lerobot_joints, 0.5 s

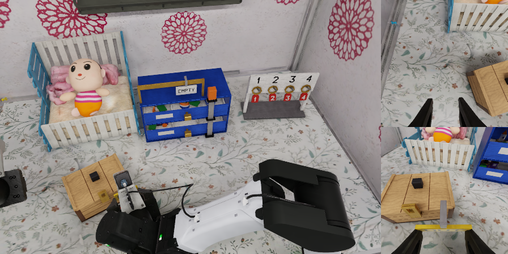R joints 75 109 60 5 51 36, 240 89 100, 87 25 -43, 28 -96 0, 57. L joints 7 59 46 -40 1 0, 280 332 159, 61 5 -79, 10 -100 1, 35. Camera -119 2 745, 65 -12 -76, -18 -98 0
{"right_j1.pos": 75.0, "right_j2.pos": 108.9, "right_j3.pos": 60.2, "right_j4.pos": 5.1, "right_j5.pos": 50.6, "right_j6.pos": 35.7, "right_grip.pos": 62, "left_j1.pos": 7.0, "left_j2.pos": 59.3, "left_j3.pos": 46.4, "left_j4.pos": -40.3, "left_j5.pos": 1.4, "left_j6.pos": -0.3, "left_grip.pos": 38}

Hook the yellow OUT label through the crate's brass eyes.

{"right_j1.pos": 79.9, "right_j2.pos": 118.5, "right_j3.pos": 66.3, "right_j4.pos": 4.5, "right_j5.pos": 47.7, "right_j6.pos": 39.5, "right_grip.pos": 47, "left_j1.pos": 7.0, "left_j2.pos": 59.3, "left_j3.pos": 46.4, "left_j4.pos": -40.3, "left_j5.pos": 1.4, "left_j6.pos": -0.3, "left_grip.pos": 39}
